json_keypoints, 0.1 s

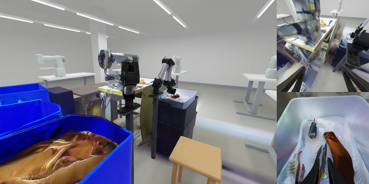R -66 -615 -61, -7 -76 -65, -100 10 0, 22. L 147 2 184, 39 -84 -38, -91 -43 0, 91. Camera -524 910 369, 53 -81 -26, -84 -55 0
{"right": {"points": [-57.1, -523.4, 16.4, -45.2, -616.6, -61.2, -86.5, -612.5, -61.3]}, "left": {"points": [100.1, 102.7, 229.9, 96.8, -21.3, 184.1, 197.5, 26.0, 184.0]}}

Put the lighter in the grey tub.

{"right": {"points": [-56.9, -528.2, 81.6, -44.6, -614.8, -3.0, -84.9, -611.1, -2.9]}, "left": {"points": [100.0, 102.8, 229.9, 96.5, -21.5, 184.3, 197.9, 26.1, 184.2]}}
